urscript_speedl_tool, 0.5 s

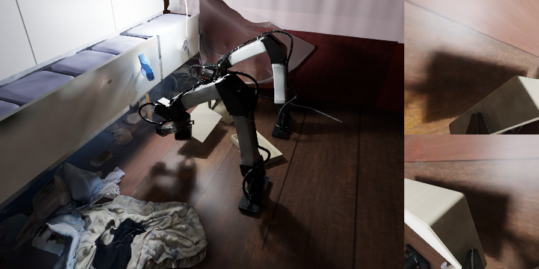R 39 754 1330, -32 82 -48, 32 57 76, 0. L -71 765 1113, 13 85 51, -2 -52 86, 0. Camera 851, 0 56 83, 100 0 0

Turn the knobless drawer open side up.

speedl(in_tool([0.050, -0.018, -0.006, -0.05, 0.40, -0.57]), a=5) # right
rq_move(255) # right
speedl(in_tool([0.045, 0.019, -0.021, -0.09, 0.35, 0.53]), a=5) # left
rq_move(255) # left
